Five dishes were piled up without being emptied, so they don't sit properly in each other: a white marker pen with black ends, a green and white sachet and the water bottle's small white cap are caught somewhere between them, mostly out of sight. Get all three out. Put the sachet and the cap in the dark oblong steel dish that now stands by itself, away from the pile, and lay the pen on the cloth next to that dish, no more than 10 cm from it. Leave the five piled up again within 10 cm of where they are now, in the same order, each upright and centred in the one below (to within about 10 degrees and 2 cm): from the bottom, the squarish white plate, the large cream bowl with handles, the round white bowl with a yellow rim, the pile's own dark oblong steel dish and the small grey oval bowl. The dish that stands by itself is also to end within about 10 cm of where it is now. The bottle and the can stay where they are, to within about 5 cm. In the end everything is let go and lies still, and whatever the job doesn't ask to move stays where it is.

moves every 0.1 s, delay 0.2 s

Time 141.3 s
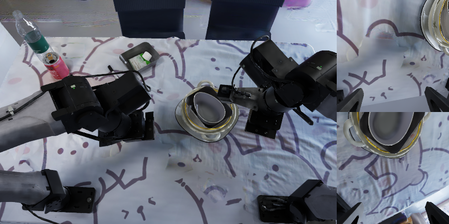C563 R553636318505596529530471591091 L476645305523596514597476504091

R502505495498497499500
R502505495498497498500
R502505495498497498500
R503505495499497498500
R503505495499498499500
R503505496
R503505496499498499500
R503505495499498499500
R503505495499498499500
R503505495499498499500
R503505495499498499500
R503505495499498499500
R503505495499498499500
R502503497
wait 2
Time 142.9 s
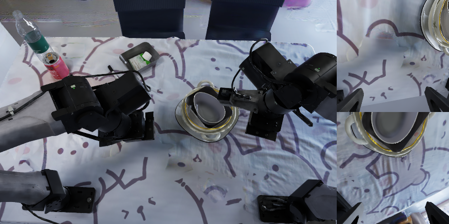C563 R554638317506596527529472592091 L476645305523596514597476504091

hold
hold
hold
hold
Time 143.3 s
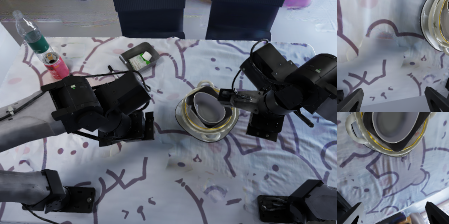C563 R554638317506596528528472592091 L476645305523596514597476504091

hold
hold
hold
hold
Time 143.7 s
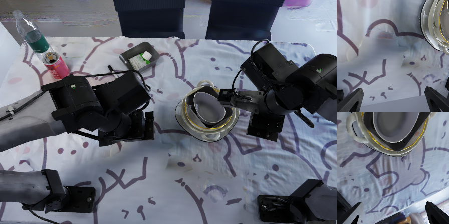C563 R554638317506596528528472592091 L476645305523596514597476504091

hold
hold
hold
hold
